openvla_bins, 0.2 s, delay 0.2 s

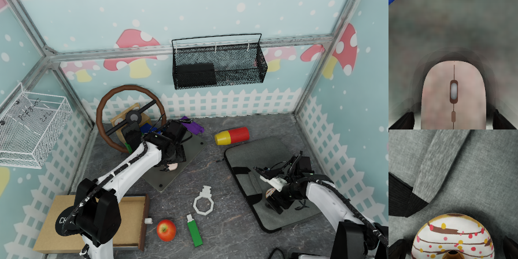R 321 266 819, -18 44 88, 73 -54 42, 92. L -100 118 856, -5 27 96, 98 -17 10, 77. Camera 861, -3 -64 -77

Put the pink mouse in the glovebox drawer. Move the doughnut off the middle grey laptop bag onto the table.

128 129 127 128 128 128 236 128 128 128 128 128 128 195
